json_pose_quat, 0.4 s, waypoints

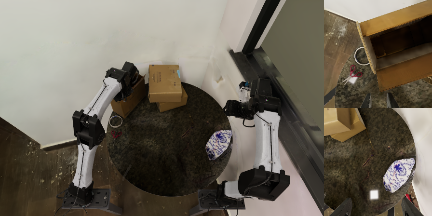R 327 -337 379, 45 16 -88, -7 -97 -21, 64. L 475 187 270, 28 23 -93, 61 -79 -1, 21. Camera -116 -15 1114, 53 -2 -85, 0 -100 2
{"right": {"position": [0.327, -0.337, 0.379], "rotation": [0.097, -0.968, 0.056, -0.225], "gripper": 0.064}, "left": {"position": [0.475, 0.187, 0.270], "rotation": [0.066, -0.931, -0.314, -0.175], "gripper": 0.021}}

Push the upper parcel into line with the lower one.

{"right": {"position": [0.384, -0.313, 0.346], "rotation": [0.193, -0.948, 0.101, -0.233], "gripper": 0.046}, "left": {"position": [0.474, 0.170, 0.297], "rotation": [0.122, -0.936, -0.165, -0.285], "gripper": 0.003}}
